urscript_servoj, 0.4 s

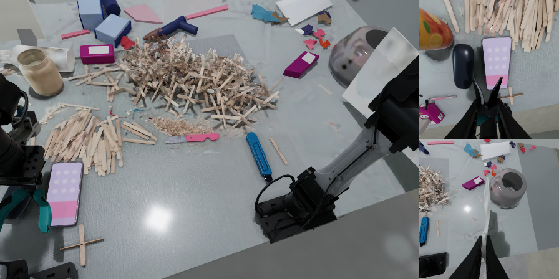R joints -77 95 111 -87 -32 -68, 162 -615 313, 58 -15 -80, -10 -99 12, 9. L joints -15 77 56 -70 0 0, 200 254 118, -1 0 -100, -27 -96 0, 31. Camera -119 37 703, 46 -25 -85, -32 -94 11
servoj([-1.3419, 1.6600, 1.9295, -1.5135, -0.5531, -1.1950]) # right
rq_move(232) # right
servoj([-0.2680, 1.3455, 0.9741, -1.2151, 0.0050, 0.0051]) # left
rq_move(173) # left

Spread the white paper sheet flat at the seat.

servoj([-1.3431, 1.6521, 1.9346, -1.5144, -0.5752, -1.2065]) # right
rq_move(255) # right
rq_move(213) # left
